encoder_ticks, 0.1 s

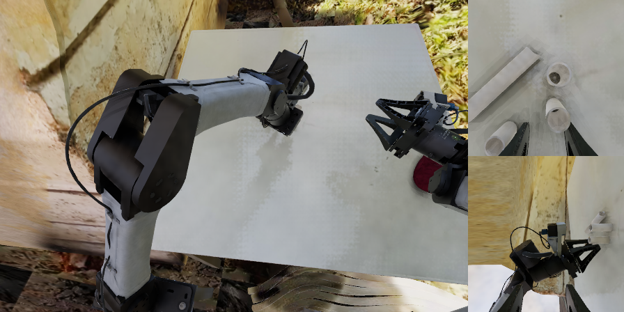R joints -19 108 42 64 -74 89, 410 -199 165, 57 82 -1, -2 0 -100, 44. L joints -29 125 92 -28 -1 0, 465 -22 35, 43 -23 -88, -47 -88 0, 37. Camera 58 3 553, 47 16 -87, 18 -98 -8
1834,3278,2531,2775,1206,3064,44,1723,3475,3096,1733,2042,2047,37

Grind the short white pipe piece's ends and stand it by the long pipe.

1834,3278,2531,2775,1206,3064,44,1723,3394,3139,1655,2048,2050,37
